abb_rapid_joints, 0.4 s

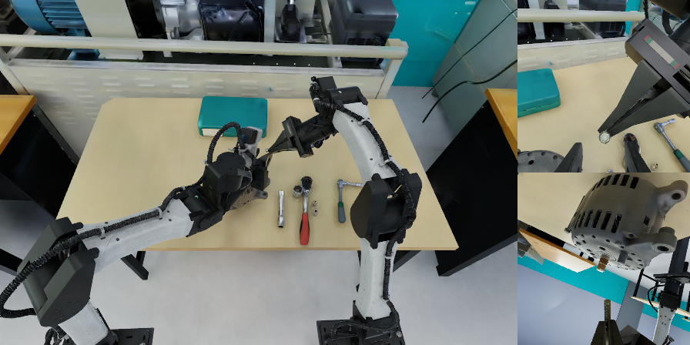R joints 10 123 124 -79 -50 77, 416 -108 226, 0 78 -62, -88 -29 -36, 3. L joints -50 102 72 16 -17 -11, 385 -77 248, 82 -53 -24, -51 -85 12, 32. Camera -82 -37 844, 57 -4 -82, -4 -100 2
T_ROB_R: MoveAbsJ [9.7,122.9,124.1,-79.4,-50.2,77.3], vmax, fine, tool0;
T_ROB_R: g_MoveTo 2.9;
T_ROB_L: MoveAbsJ [-50.1,102.1,71.9,15.8,-16.9,-11.5], vmax, fine, tool0;
T_ROB_L: g_MoveTo 32.1;

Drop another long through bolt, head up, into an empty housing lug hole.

T_ROB_R: g_MoveTo 0.0;
T_ROB_L: MoveAbsJ [-50.1,102.4,72.0,15.8,-17.1,-11.5], vmax, fine, tool0;
